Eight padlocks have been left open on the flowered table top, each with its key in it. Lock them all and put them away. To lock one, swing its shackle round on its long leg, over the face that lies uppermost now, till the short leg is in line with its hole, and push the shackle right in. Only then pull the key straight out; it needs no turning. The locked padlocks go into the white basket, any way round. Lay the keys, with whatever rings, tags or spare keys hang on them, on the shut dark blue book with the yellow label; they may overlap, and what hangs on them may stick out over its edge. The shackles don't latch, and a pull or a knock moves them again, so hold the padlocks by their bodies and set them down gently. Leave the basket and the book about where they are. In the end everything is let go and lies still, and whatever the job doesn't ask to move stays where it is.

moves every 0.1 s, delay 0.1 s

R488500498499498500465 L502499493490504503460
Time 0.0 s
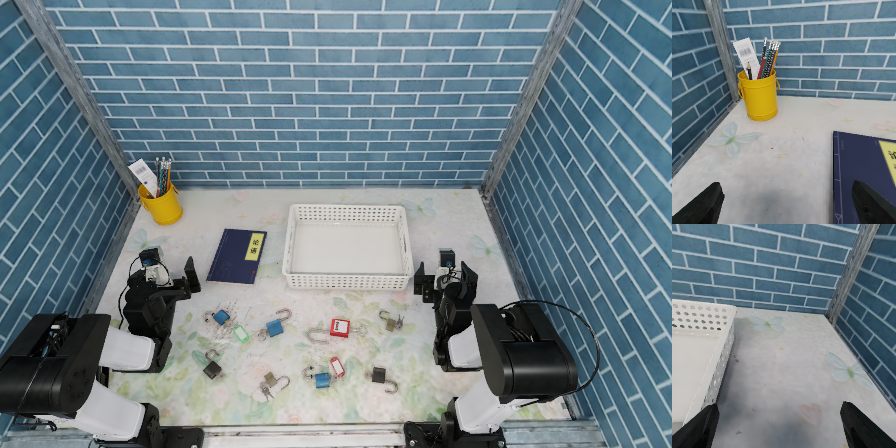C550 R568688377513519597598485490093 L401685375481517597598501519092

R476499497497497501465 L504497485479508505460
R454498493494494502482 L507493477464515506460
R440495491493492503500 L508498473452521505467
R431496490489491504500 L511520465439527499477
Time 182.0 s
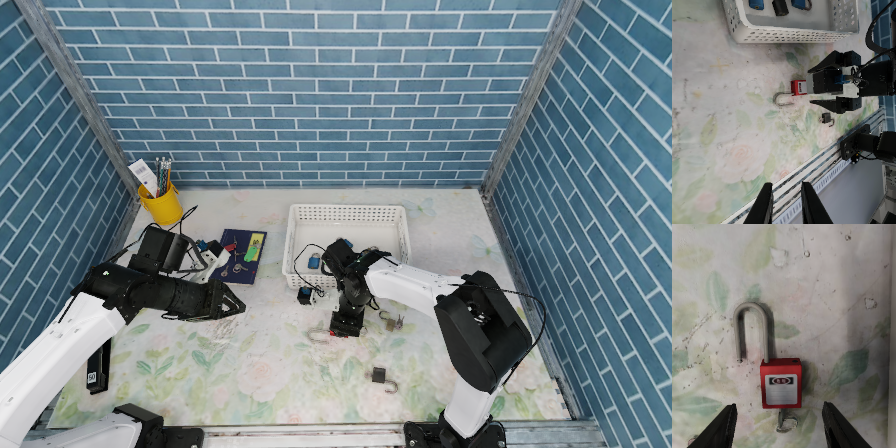C550 R505704346477597504517500599066 L454666334563575520578440482021

R502525500
R504533498
R503532499498498498500
R503530499498499498500
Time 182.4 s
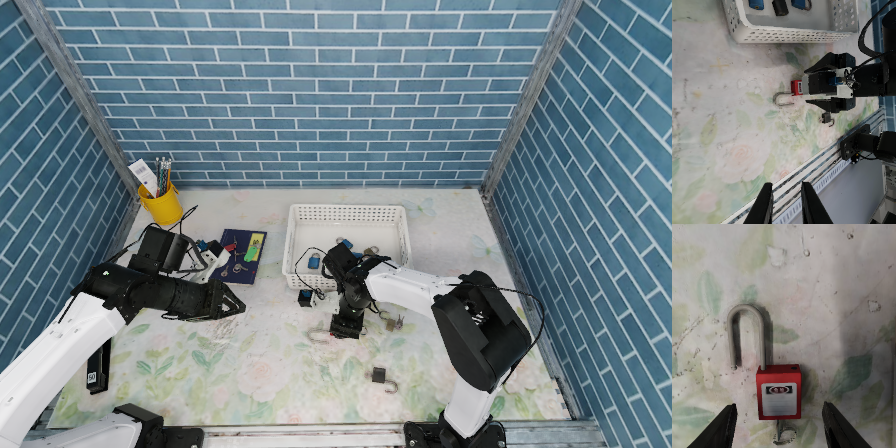C550 R505709347476597505517499599066 L454666334563575520578440482021

R503522499
R504517498
R504514498498499498500
R505514497497499498500
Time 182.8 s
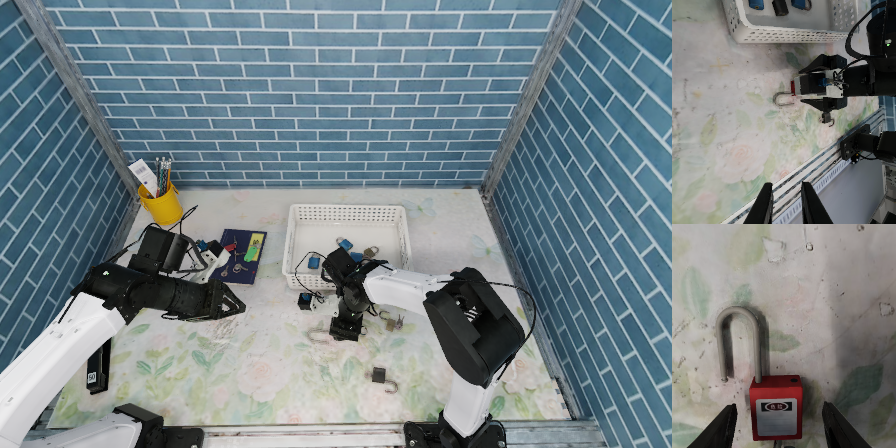C550 R504711347475597506516498599066 L454666334563575520578440482021

R506514496497499497500
R506514495496499497500
R505512495497500498500
R504507496
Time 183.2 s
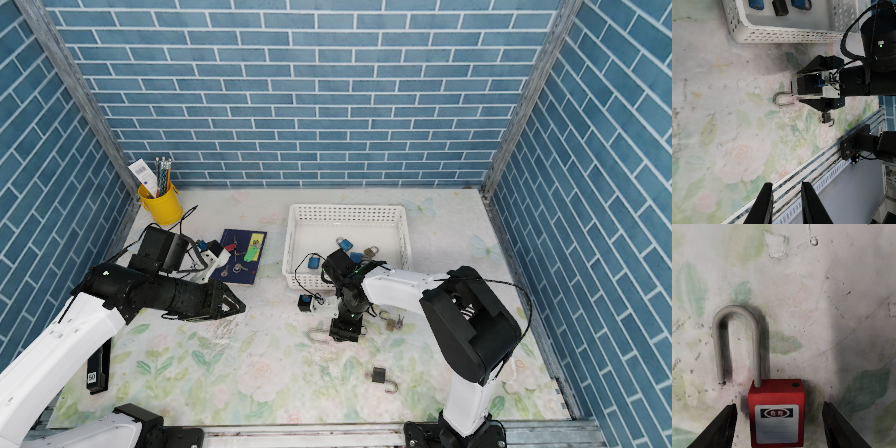C550 R505714346477597504515500599066 L454666334563575520578440482021

R502502498
hold
hold
hold
R500499501500500500460
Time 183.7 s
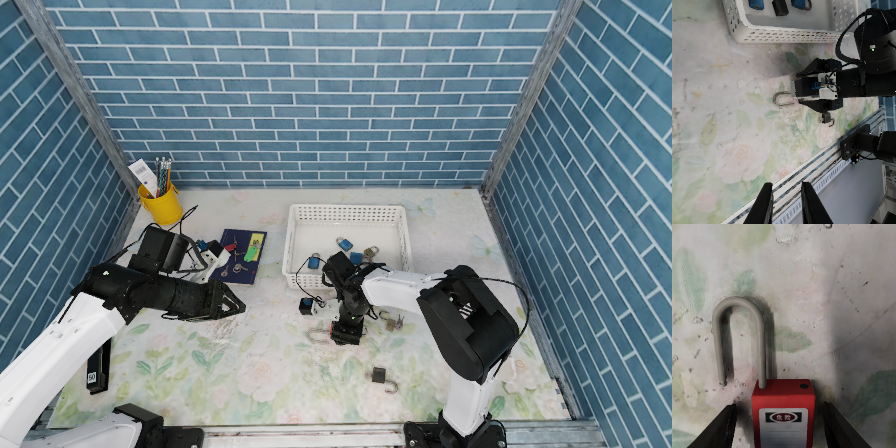C550 R505715346478597503515501599066 L454666334563575520578440482021

R500499501500500500460
R500499501500500500460
R500499500500500500463
R500499500500500500463
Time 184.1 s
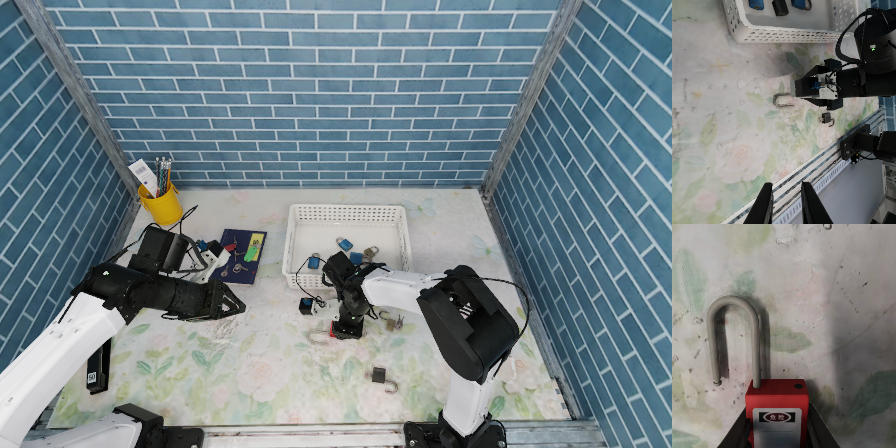C550 R505715346477597503515501599038 L454666334563575520578440482021

R500499500500500500463
R500490500
R500479500
R498462501504500508490 L504494494500500500491
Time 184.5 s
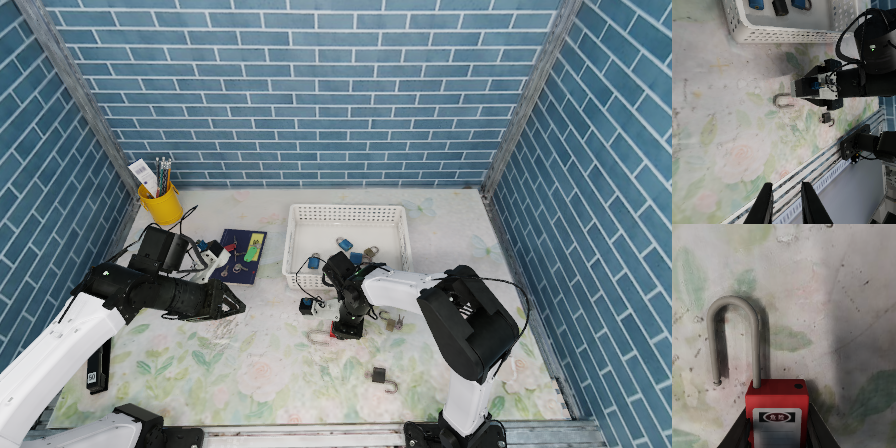C550 R506715345479598501515502599038 L454666334563575520578440482021

R494445503509499517490 L508487488500500500491
R483428504517497531490 L514490487500499499495
R474424499522495541490 L517495491
R462429497524491546490 L518505500499497500500
